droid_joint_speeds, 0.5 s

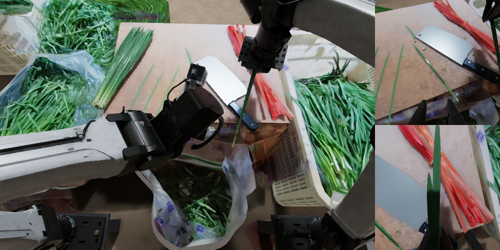R joints 23 116 101 -65 11 39, 411 -175 118, 23 -11 -97, -31 -95 4, 12. L joints -59 93 56 -10 -29 -28, 284 -6 125, 72 -26 -64, -34 -94 0, 28. Camera 40 11 561, 41 0 -91, 1 -100 0

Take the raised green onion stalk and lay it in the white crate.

[-0.39, -0.07, -0.13, -0.04, -0.15, -0.53, 0.89, 0.23, -0.15, -0.18, 0.08, 0.16, 0.17, 0.70]
